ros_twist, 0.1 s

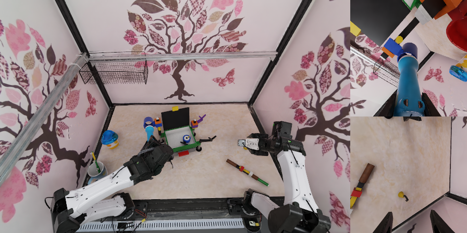R 254 -332 205, 56 18 -81, 83 -10 55, 54. L 258 176 254, 92 19 -34, -38 64 -67, 32. Camera -125 60 888, 64 -1 -77, -3 -100 -1

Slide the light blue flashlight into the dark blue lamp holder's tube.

right_twist: {linear: {x: 0.000, y: 0.000, z: 0.000}, angular: {x: 0.00, y: 0.00, z: 0.00}}
right_gripper: {position: 0.055}
left_twist: {linear: {x: 0.001, y: -0.005, z: 0.002}, angular: {x: 0.00, y: 0.00, z: 0.00}}
left_gripper: {position: 0.000}
